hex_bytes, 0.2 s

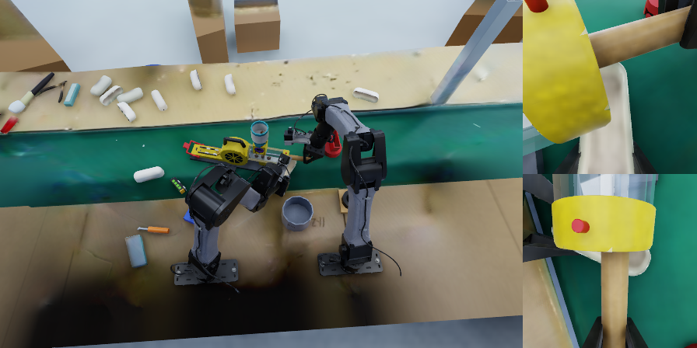R 149 922 569, -29 94 -16, 18 22 96, 18. L 64 977 530, 44 59 67, 84 -1 -55, 35. Camera 982, -2 88 48, 100 2 0

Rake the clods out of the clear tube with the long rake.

8087FD7FF800800800FFF7FD7FD7FF800800800FFF
